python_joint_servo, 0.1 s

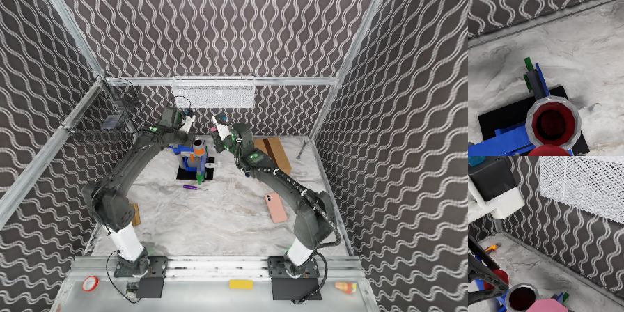R joints 35 97 84 2 -6 -1, 436 17 350, 75 64 -19, 65 -76 0, 22. L joints -21 105 109 -50 0 -1, 466 126 280, 64 -24 -73, -35 -94 1, 31. Camera -105 -61 883, 62 0 -79, 0 -100 1
right.servo_j([0.607, 1.686, 1.471, 0.032, -0.101, -0.022])
right.gripper.move(0.022)
left.servo_j([-0.367, 1.838, 1.898, -0.871, 0.007, -0.014])
left.gripper.move(0.031)

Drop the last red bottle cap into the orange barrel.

right.gripper.move(0.011)
left.servo_j([-0.374, 1.839, 1.870, -0.806, 0.010, -0.002])
left.gripper.move(0.025)
